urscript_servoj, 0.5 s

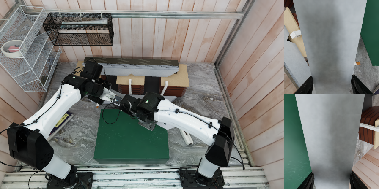R joints 60 98 93 -83 30 -2, 231 -79 204, 43 -23 -87, 75 -44 49, 59. L joints -21 91 83 -53 4 97, 361 147 201, 42 -24 -87, -75 44 -49, 59. Camera -123 -11 898, 56 -2 -83, -2 -100 1
servoj([1.0464, 1.7143, 1.6304, -1.4519, 0.5160, -0.0331]) # right
rq_move(90) # right
servoj([-0.3745, 1.5856, 1.4439, -0.9234, 0.0763, 1.6973]) # left
rq_move(90) # left

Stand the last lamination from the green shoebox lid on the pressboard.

servoj([0.8378, 1.6636, 1.3491, -0.4924, 0.8714, -0.9000]) # right
rq_move(120) # right
servoj([-0.3298, 1.5216, 1.1391, -0.0938, -0.0778, 1.5131]) # left
rq_move(118) # left
